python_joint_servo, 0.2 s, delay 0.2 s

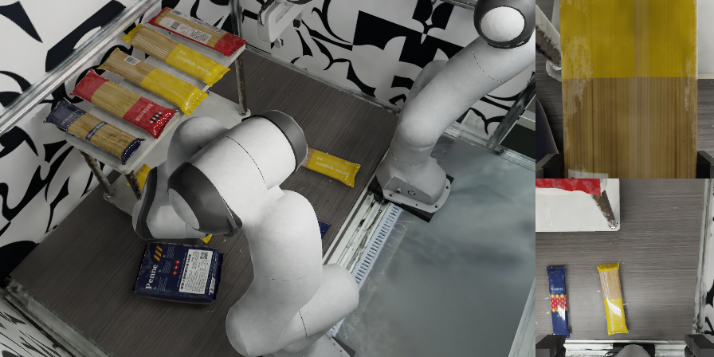R joints 8 -25 -1 -132 0 99 49, 386 -260 420, -14 0 -99, 4 -100 -1, 77. L joints -32 12 20 -155 38 180 -8, 413 182 104, 25 2 -97, 4 -100 -1, 70. Camera -109 516 1177, 32 -43 -84, -82 -57 -2
right.servo_j([0.135, -0.444, -0.020, -2.313, 0.007, 1.730, 0.854])
right.gripper.move(0.077)
left.servo_j([-0.550, 0.206, 0.357, -2.710, 0.667, 3.143, -0.133])
left.gripper.move(0.070)

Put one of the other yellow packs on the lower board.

left.servo_j([-0.581, 0.350, 0.412, -2.576, 0.670, 3.229, -0.157])
left.gripper.move(0.029)
